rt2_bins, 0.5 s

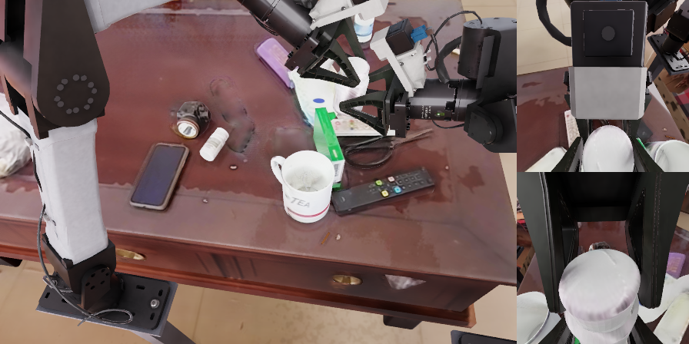R 320 -35 156, 21 95 -23, 98 -22 -2, 45. L 322 -34 204, -17 -80 -58, -98 20 1, 42. Camera -109 -10 554, 55 18 -81, 19 -98 -9

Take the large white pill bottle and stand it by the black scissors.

0 128 128 128 128 129 128 176 127 128 128 127 128 129 79
